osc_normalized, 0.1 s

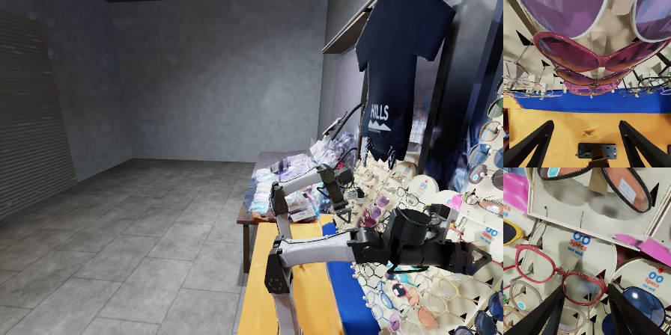R 415 -247 494, 98 18 -7, 19 -89 42, 60. L 274 278 303, 47 1 -88, -1 -100 -1, 92. Camera -38 -795 860, -12 95 -30, 99 12 0

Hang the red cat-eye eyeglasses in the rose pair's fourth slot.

[0.006, -0.001, 0.015, 0.002, 0.023, 0.003, -0.18, 0.000, 0.000, 0.000, 0.000, 0.000, 0.000, -1.00]
